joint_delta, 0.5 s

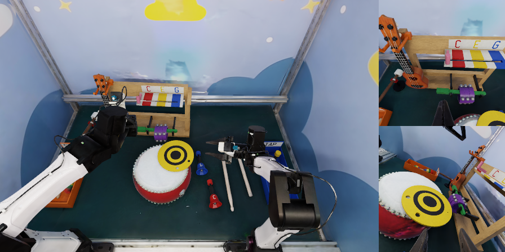R joints 0 92 45 15 -80 -59, 331 -144 201, 17 98 -8, 87 -11 48, 39. L joints -33 76 74 -26 -32 -15, 375 154 335, 92 2 -38, 1 -100 -2, 0. Camera -130 -60 893, 64 -1 -77, 0 -100 1

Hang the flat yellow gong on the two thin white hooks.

R486571419786494358499 L499494493527482501500
